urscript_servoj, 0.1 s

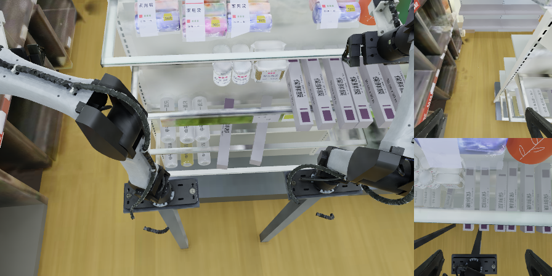R joints -22 63 92 -91 -11 -20, 194 -275 580, 49 0 -87, 1 -100 0, 93. L joints 65 91 95 -61 50 49, 267 508 576, 84 1 -54, 1 -100 0, 93. Camera -256 122 1132, 44 -4 -90, -8 -100 0
servoj([-0.3918, 1.1026, 1.6020, -1.5959, -0.1906, -0.3491]) # right
rq_move(0) # right
servoj([1.1419, 1.5872, 1.6572, -1.0678, 0.8666, 0.8634]) # left
rq_move(0) # left

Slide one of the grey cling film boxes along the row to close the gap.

servoj([-0.3425, 1.0514, 1.5414, -1.5675, -0.1540, -0.2985]) # right
rq_move(109) # right
